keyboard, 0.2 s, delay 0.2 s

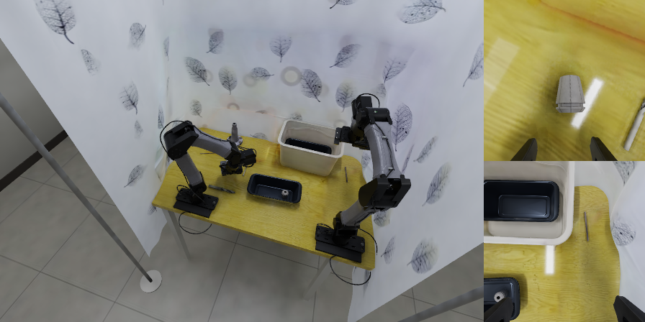R 445 688 738, 14 89 43, 96 -1 -29, 92. L -57 951 821, -14 86 49, 98 5 19, 50. Camera 998, 0 73 68, 100 0 0

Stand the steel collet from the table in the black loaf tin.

L> s2 i6 j1 x1
